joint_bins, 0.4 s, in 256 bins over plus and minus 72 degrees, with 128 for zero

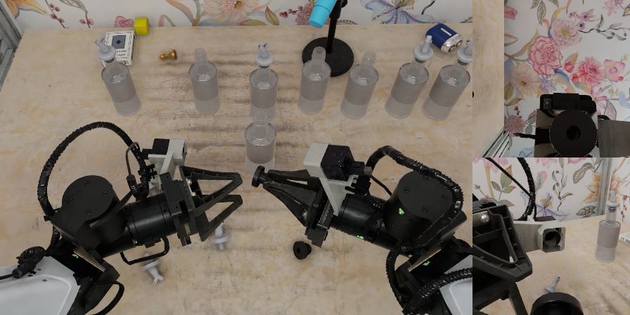R joints 33 82 24 58 -34 0, 267 -20 194, 40 92 -1, 92 -40 0, 12. L joints -29 83 21 60 39 -90, 259 35 180, 37 -93 -2, 2 -2 100, 56. Camera -8 0 705, 52 5 -85, 3 -100 -4

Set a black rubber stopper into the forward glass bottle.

128 128 128 128 128 128 0 124 134 134 128 126 128 156
